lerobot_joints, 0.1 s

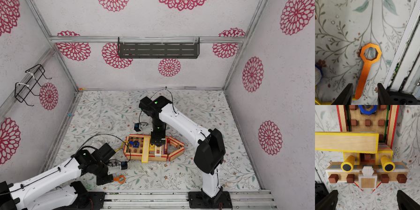R joints 43 109 106 -87 -1 -44, 253 -62 173, 0 0 -100, 100 -5 0, 91. L joints -43 58 31 -56 9 30, 95 178 51, -1 -19 -98, -96 -26 6, 38. Camera -130 -65 890, 63 1 -77, 0 -100 -1
{"right_j1.pos": 43.1, "right_j2.pos": 109.2, "right_j3.pos": 105.6, "right_j4.pos": -87.1, "right_j5.pos": -0.7, "right_j6.pos": -43.6, "right_grip.pos": 99, "left_j1.pos": -43.1, "left_j2.pos": 58.0, "left_j3.pos": 31.5, "left_j4.pos": -56.4, "left_j5.pos": 9.3, "left_j6.pos": 30.2, "left_grip.pos": 41}

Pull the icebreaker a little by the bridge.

{"right_j1.pos": 43.1, "right_j2.pos": 109.2, "right_j3.pos": 105.6, "right_j4.pos": -87.1, "right_j5.pos": -0.7, "right_j6.pos": -43.6, "right_grip.pos": 100, "left_j1.pos": -40.8, "left_j2.pos": 54.5, "left_j3.pos": 28.6, "left_j4.pos": -54.6, "left_j5.pos": 11.8, "left_j6.pos": 47.0, "left_grip.pos": 42}
